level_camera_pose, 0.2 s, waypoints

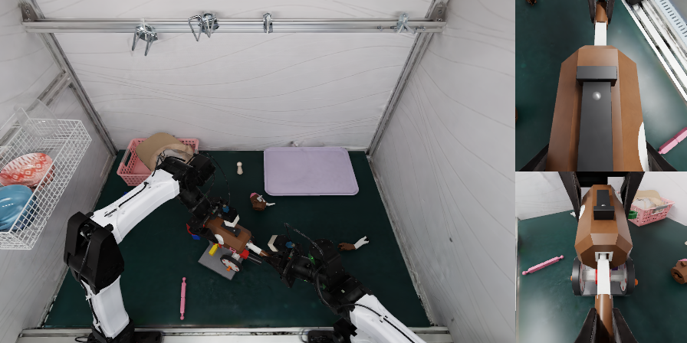R 31 740 317, -82 35 45, 48 -1 88, 16. L -104 722 390, 51 82 -26, -45 0 -89, 68. Camera 900, 0 76 65, 100 0 0
R508685329418535545548499588016 L474681347551582474455500411068

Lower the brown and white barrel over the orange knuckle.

R507683330418535546548498588000 L474681347552582475455501411027
